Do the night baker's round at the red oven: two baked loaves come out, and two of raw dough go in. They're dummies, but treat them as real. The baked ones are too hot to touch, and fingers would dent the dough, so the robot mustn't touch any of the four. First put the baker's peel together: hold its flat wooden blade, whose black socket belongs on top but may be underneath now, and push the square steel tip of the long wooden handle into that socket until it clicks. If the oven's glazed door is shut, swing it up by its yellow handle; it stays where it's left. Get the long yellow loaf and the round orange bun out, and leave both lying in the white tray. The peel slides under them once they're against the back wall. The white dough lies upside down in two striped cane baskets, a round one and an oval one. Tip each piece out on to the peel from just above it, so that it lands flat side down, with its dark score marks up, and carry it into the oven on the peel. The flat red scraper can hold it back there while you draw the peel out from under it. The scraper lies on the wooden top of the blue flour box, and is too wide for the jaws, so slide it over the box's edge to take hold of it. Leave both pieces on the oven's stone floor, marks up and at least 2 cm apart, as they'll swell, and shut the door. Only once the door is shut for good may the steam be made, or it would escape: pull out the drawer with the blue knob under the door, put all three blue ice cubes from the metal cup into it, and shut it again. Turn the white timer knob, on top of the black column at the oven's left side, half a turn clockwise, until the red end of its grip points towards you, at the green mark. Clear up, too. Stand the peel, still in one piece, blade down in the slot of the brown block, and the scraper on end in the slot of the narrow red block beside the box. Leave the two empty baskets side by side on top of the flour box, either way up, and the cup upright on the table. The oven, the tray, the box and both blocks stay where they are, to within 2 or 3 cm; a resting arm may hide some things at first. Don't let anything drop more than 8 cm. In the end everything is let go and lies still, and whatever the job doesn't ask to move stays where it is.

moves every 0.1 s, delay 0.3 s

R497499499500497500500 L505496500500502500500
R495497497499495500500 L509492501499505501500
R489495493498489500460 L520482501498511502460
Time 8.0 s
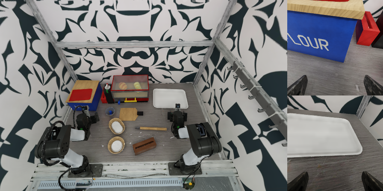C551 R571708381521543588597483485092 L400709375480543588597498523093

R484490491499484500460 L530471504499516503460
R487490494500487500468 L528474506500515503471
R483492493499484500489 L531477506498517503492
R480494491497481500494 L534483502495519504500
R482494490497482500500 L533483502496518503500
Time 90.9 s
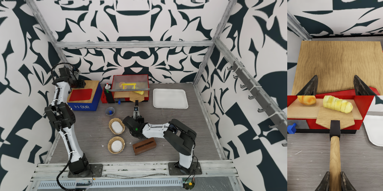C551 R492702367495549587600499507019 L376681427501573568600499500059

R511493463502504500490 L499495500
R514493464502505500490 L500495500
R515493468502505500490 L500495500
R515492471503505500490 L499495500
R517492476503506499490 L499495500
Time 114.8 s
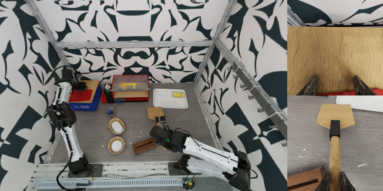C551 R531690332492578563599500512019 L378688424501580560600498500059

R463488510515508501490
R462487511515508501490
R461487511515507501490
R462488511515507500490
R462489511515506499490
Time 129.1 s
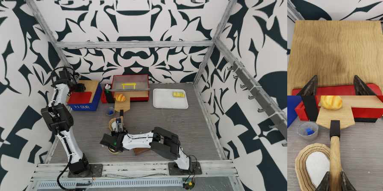C551 R466701345491551586599500510019 L378684417500579561600499500059

R508489490505503501490
R508488492505504501490
R508488493505503500490
R508488492505503500490
R507487491506503500490
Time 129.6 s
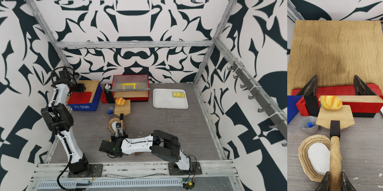C551 R467702338491552585600500510019 L378684417500579561600499500059

R506486492506503500490
R505486496506503500490
R504485499506503501490
R503485501506502501490
R503485501506502501490
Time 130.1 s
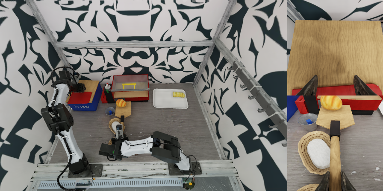C551 R469703335492553584600500509019 L378684417500579561600499500059

R503485501506502501490
R502485501506502501490
R503485501506502501490
R503485501506502501490
R502485501506502500490
R503485501506502500490
R502485501506502501490
R502485501506502501490
R502485501506502501490
R508485499506502501490 L500502500
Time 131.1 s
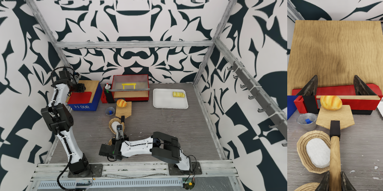C551 R469703334493553584600499509019 L378684417500579561600499500059

R513484497506502501490 L501505500
R528483493506502501490 L501508500
R539484490506502500490 L502511501
R533485492506502500490 L502511500
R533485493507503501490 L501510500
R536488493507503500490 L500509500
R541490492507503499490 L500509500
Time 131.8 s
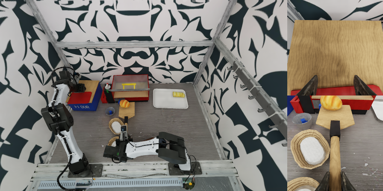C551 R477701332493553584600500509019 L378685418500579561600499500059

R543489493506503499490 L500510499
R545488494507503500490 L500510499
R543490495507503499490 L500509499
R545491496507503498490 L500509499
R546492498507503498490 L500508499
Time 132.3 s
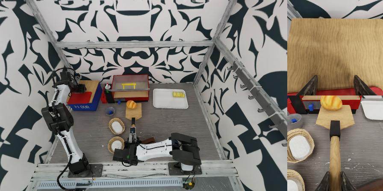C551 R490699329493553584600502507019 L379687418501579561600499500059

R545493499507503497490 L500508499
R546494501507503497490 L500507499
R546494502507503496490 L500507499
R545496503507502496490 L500506499
R546496506507503496490 L500506497
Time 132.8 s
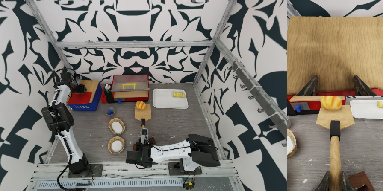C551 R507698327494553585600504505019 L379688418501579561600499500059

R547498510507503495490 L500506494
R544499511507503494490 L500506493
R543501515506502493490 L500506489
R541502518506502494490 L500507486
R536503519506501494490 L501507484
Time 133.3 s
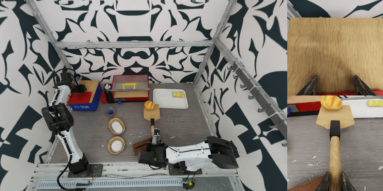C551 R523698327494552585600507503019 L378688418500578562600500500059

R531506522504500494490 L502507482497500499500
R526510526503499493490 L502507479496501499500
R520511525501498494490 L502507478495501499500
R511511529501495495490 L503507477495501499500
R503510534501493498490 L502507476495501499500
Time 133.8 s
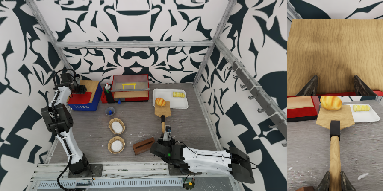C551 R541700335500548588600506496019 L379688418499576565600501500059

R496508531501493499490 L501507476495501499500
R490504529502492501490 L500507475495501499500
R483499528504491504490 L500507474495501499500
R483492525503492506490 L500507472495501499500
R486487521501494506490 L499508472495501499500
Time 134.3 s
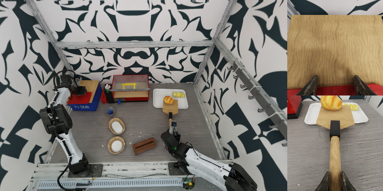C551 R552707345510550586599498490019 L379688415500576565600500500059

R484478521496494507490 L499508474495501499500
R484468525492495508490 L499509477495501500500
R485465527487496507490 L500509480495501500500
R488472523481495505490 L500509481494501500500
R489480517478494503490 L500509482494500500500
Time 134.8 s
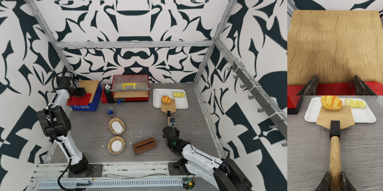C551 R552707352507555583600497494019 L379687411500576565600500500059

R491484512478494503490 L500509482494500500500
R490483510480494503490 L500502483494500500500
R491481511481494504490 L500495483494500500500
R491480512483495504490 L500484484494500500500
R491479512483495504490 L500474486495500500500
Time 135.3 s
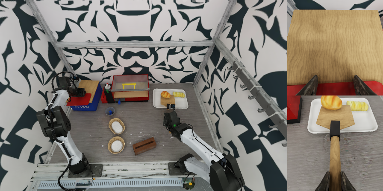C551 R551694361505570571600500493019 L379687411500576565600500500059

R491479512483495504490 L499474491
R492479512483496504490 L498480493
R492483509484496504490 L499492491
R493487506484496503490 L499497491
R492494501487496503490 L498496494
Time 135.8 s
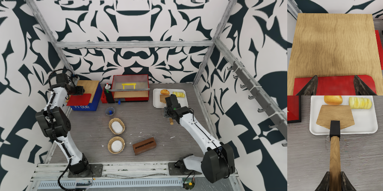C551 R550684368503583556600500494019 L380681409501578563600499500059

R493498500490497503490 L497494496
R493502494493497503490 L497494496
R492502493495497503490 L497493497
R492500489496498503490 L497494497
R491499484497498504490 L497494497
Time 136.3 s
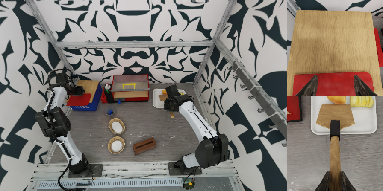C551 R550678371502589545600500495019 L380681408501579561600498500059

R491497479498498504490 L497494497
R491497477499498504490 L497494497
R490499479498498504490 L497493497
R491502484498499504490 L497494497
R492504488497500503490 L497494497
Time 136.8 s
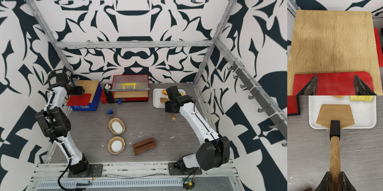C551 R551678366502590543600499496019 L380681408501580561600498500059

R492504488497500503490 L497494497
R492502489498500503490 L497494497
R492502488498500503490 L497494497
R493501488499500503490 L498494498
R494502491498500503490 L499494498
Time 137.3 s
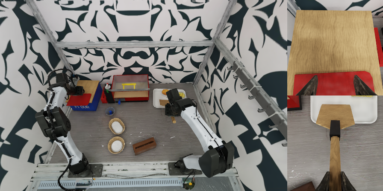C551 R550677361501591542600500497019 L380681408501580561600499499059

R494503494 L501494498
R494503497 L501494499
R494503498 L501494499
R494503498 L501494499
R494503498 L501494499
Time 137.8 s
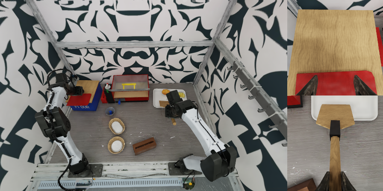C551 R550677358501591542600501497019 L379681407501580560600499500059

R494503499 L501494499
R494503499 L501494499
R494503499 L501496499
R494503499
R494503499
R494503499 L501502500
R494503499 L500502500
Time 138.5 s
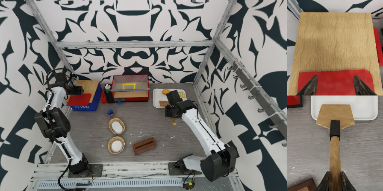C551 R550677358501591542600501497019 L379679407500579561600500500059

R495503499 L500502500
R497503499 L500502500
R499502500
R499503500
R499502500 L501502500
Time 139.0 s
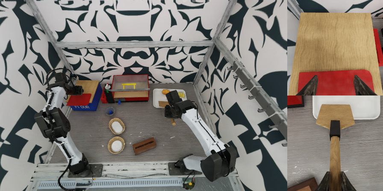C551 R549677357499591541600502497019 L379679407500579562600500500059

R499502500 L500502500
R499502500
R499502500
R499502500
R499502500
R499502500
R500502500
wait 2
R500501497
R500500494
R500500495
R501498496
R502497498
R502497498
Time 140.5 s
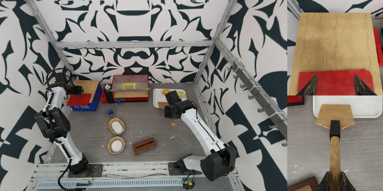C551 R548678356499592540600503497019 L379679407500579562600500500059

R502497498
R501496498
R501496499
R501496499
R502495499
R502496499
R501496499
R501495499
R502496499
R501496495504500500490 L502499494500501502500
R501497491506500500490 L504498488501501504500
R501498482511500500490 L508493475502502509476
R501496479516501499490 L511481467506503515476
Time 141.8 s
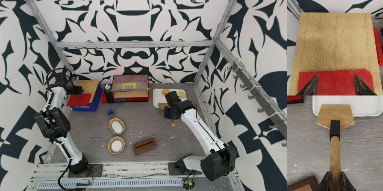C551 R548679356499592539600502497019 L379679407500579561600500499059

R502493486515502499490 L508473476508503515487
R502492489517503500490 L508469478511503518500
R502495491518503500490 L508474478511504520500
R502497491516502499490 L508486476507503518500
R499496495516498501490 L508483474508503520500
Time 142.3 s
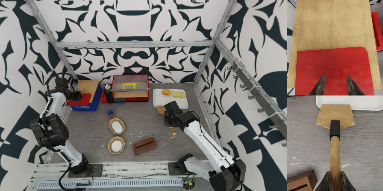C551 R547681345497589546600503501019 L382679395494580560600509497036

R496496502517494502490 L508480475510503524500
R491501506516487503490 L509483470510504526500
R487500511515482504490 L509482471511504528500
R481498515514477505490 L505482477512504529500
R477497517513474506490 L504485481512503529500
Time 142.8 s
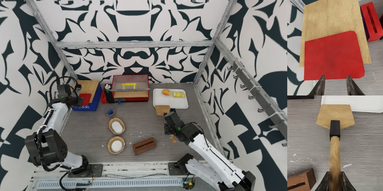C551 R546684339493582556600504507019 L388676381481574565595532492036

R474497516513472507490 L503488486512503529500
R472496515514470507490 L502490488512502529500
R471495514515469508490 L501491492512502529500
R470493513516468508490 L500490495513502528500
R470492513516468509490 L499491500514502528500
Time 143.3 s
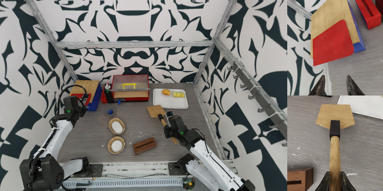C551 R542691340475578557595507532019 L394676369466560573578561486036

R469492513516467509490 L500491503514502528500
R469492513516467509490 L500492507515502528500
R469493512516467509490 L500491510516503528500
R470493510516467510490 L499493515516503527500
R471494509517467510490 L500495518516503527500
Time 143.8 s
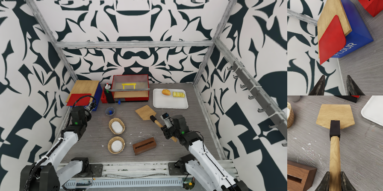C551 R536695342452572551579510560019 L396682365455542579552584484036

R472491508517467510490 L501492521518504525500
R473490507517470510490 L502487521519504522500
R477489505515474510490 L502479518520503518500
R479487506515475510490 L501473515520503514500
R480487506514477510490 L501473512519502510500
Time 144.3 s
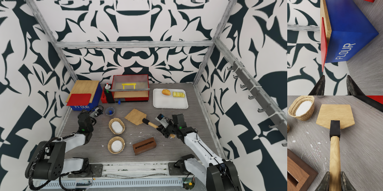C551 R528701344434567535555511583019 L396693370451525583520596483036

R480487505512478510490 L501478509516502508500
R482482505512481510490 L502482506513502505500
R483480505511482510490 L502482504511502503500
R483481504510482510490 L501482503510501501500
R482484502509481511490 L501486502508501500500
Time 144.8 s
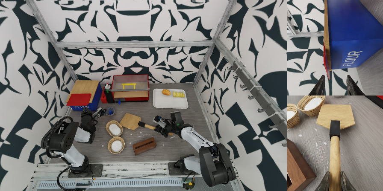C551 R524705344425563523535508593019 L397693375451509587502600491036

R485485499507484510490 L501491502506501499500
R486484497506486510490 L501493502505501499500
R487483498506488510490 L501493502505501499500
R488483498504490510490 L501494502505501499500
R490483498503492510490 L501494502505501499500
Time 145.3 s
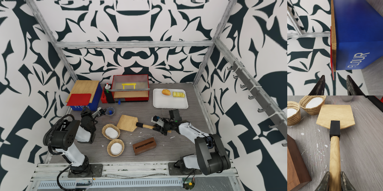C551 R521706346422560516522502598019 L397690375451503587499600496036

R491482498503493510490 L501494502505501499500
R491482498503493509490 L501493502505501499500
R491483498503493509490 L501493502505501499500
R491483498502493509490 L501493501505501498500
R491483498502494509490 L502493501504501498500
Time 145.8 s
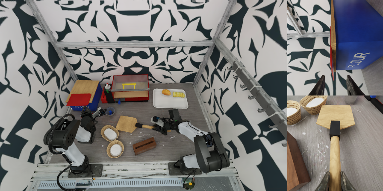C551 R521706346421559514518501598019 L397690376451503587499600496036

R491483498501494509490 L501494501504501498500
R491483497501494509490 L501494502504501498500
R491483498501494509490 L501494501504501498500
R491483497501494509490 L502494501504501498500
R491483498501494509490 L502494502504501498500
R492484497501495509490 L502494501504501498500
R492484497501495509490 L501494501504501498500
R492484497501495509490 L501494501504501498500
R492484497501494509490 L502494502504501498500
R492484497501494509490 L502494502504501498500
R492485497501495508490 L502494502504501498500
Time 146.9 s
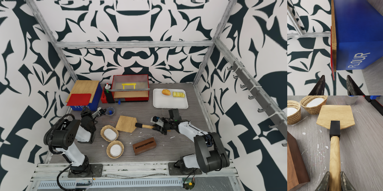C551 R521706346420559514517499599019 L397690376452503587499600496036

R493486497501495508490 L501494501504501498500
R493487498500496507490 L501494501504501498500
R493487498500496507490 L502494501504501498500
R493487498501496507490 L501494501504501498500
R494487498501496507490 L501494501504501498500
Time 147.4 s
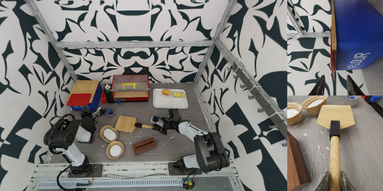C551 R520705346419557513516499599019 L397690376452503587499600496036

R494487498500496507490 L501494501504501498500
R493487498500496507490 L501494501504500498500
R493487498500496507490 L501494501504500498500
R493487498501496507490 L501494501504500498500
R494487498501496507490 L501494501504500499500
R494487498501496507490 L501494501504500499500
R494488498501496507490 L501494501504500499500
R493487498500496507490 L501495501503500499500
R493487498501496507490 L501496501503500499500
R493487498500496507490 L500497501
R494487498501496507490 L500497501
R494487498501496507490 L501498501
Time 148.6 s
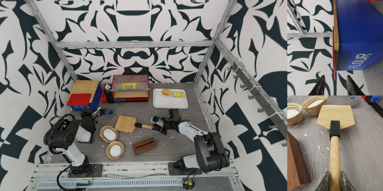C551 R520705346419557513516499599019 L397689376452501588499600498036

R493488498501496507490
R493488498500496507490
R494488498501496507490
R494488498501496507490
R493488498501496507490
R493488498501496507490
R494488498500496507490
R494488498500496507490
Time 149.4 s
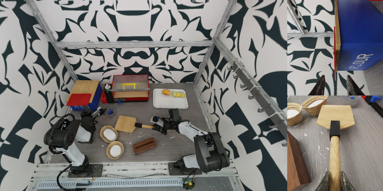C551 R520705346419557513516499599019 L397689376452500588499600499036

R494488497500496507490
R494488498500496507490
R494488498500496507490
R494488498500496507490
R494488498500496507490
R494488498500496507490
R494489498500496506490
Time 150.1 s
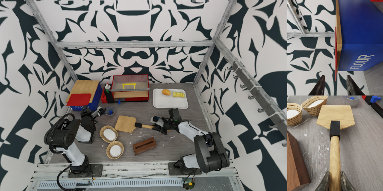C551 R520705346419557513515499599019 L397689376452500588500600500036

R495492497500497504490
R497497497500498502490
R499499497
R499499497
R499500497
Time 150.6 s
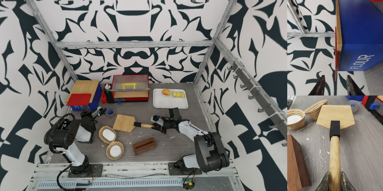C551 R519702346416553512513499599019 L397689376452500588500600500036

R499500497 L498501502
R500500497 L497500505
R500500497 L495500510
R499500497 L492500513
R499500497 L493502511
R499500497 L495504510
R500500497 L497506509497502500500
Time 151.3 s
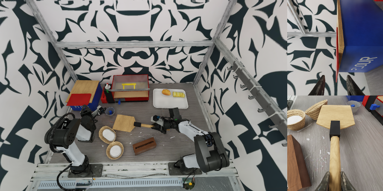C551 R518702346416553511513499599019 L396688378451498587500600502036

R500500497 L497506510497502500500
R500500497 L497507510497502500500
R499500497 L498506508497502500500
R499500497 L498506507497502500500
R500500498 L498505507497502500500
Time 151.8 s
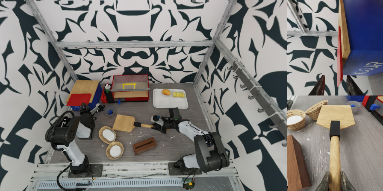C551 R518702346416553511513499599019 L393687382450497587500600503036

L499506505497502500500
L500506504497502500500
R500500498 L501506502497502500500
R500500498 L501506502
R500500498 L501505502
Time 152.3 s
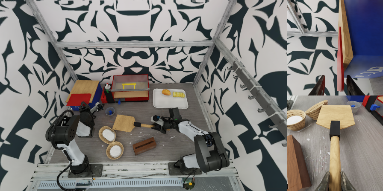C551 R518702346416552511512499599019 L392687384450498587500600503036

L500505501
L500505501
L500505501
L501505501
L501505501
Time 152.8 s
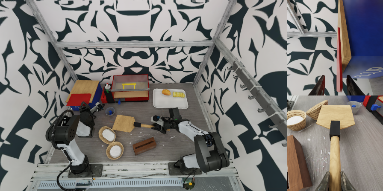C551 R518702346415552510512500599019 L392687384451498587500600502036

L501505501
L501505501
L501505501
L500505501
L500504501
L500502500
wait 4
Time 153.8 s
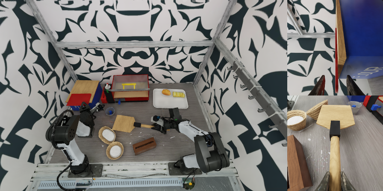C551 R518701346415552510512500599019 L392689384452500588500600500036

hold
hold
L500499500501500500464
L500499500501500500464
L500499500501500500484
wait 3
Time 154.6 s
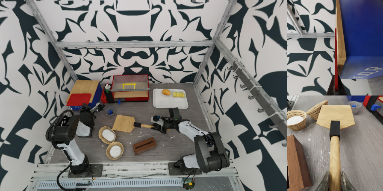C551 R518701346415552510512500599019 L392689384452500588500600500003

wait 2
L500498500
L500497500
L500488500
L501479500
L506463501500499497497
L511449504501499495497
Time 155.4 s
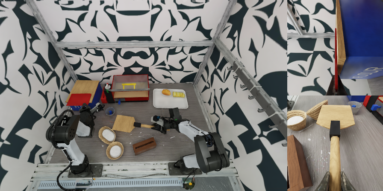C551 R518701346415552510512500599019 L392689384452500588500600501003

L520442508501498489497
L528446511498498484497
L533458513494498479497
L532466512491497477498
L530472511490496475498
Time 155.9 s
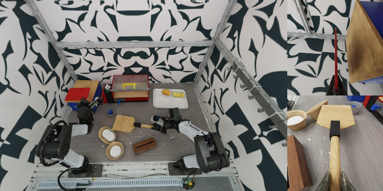C551 R518701346415552510512500599019 L396671387452498588506600505003

L528474509490495473498
L525476508491495472497
L523481508491494472497
L521492509490495472497
L520500509489495473497
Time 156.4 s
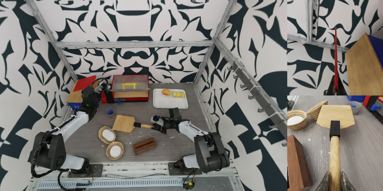C551 R518701346415552510512500599019 L411650396456513589535594504003

L517503508490496473497
L516503508492497472497
L514506508493498472497
L512508508494498472497
L509513509495498472497
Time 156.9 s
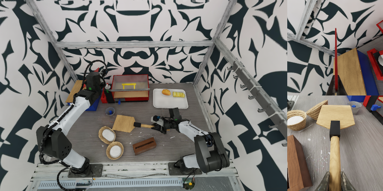C551 R518701346415552511512499599019 L420642405461532586565576502003

L505516510495498471497
L499521510496498471497
L498522511497498471497
L496526512498498471497
L496527513498499473497
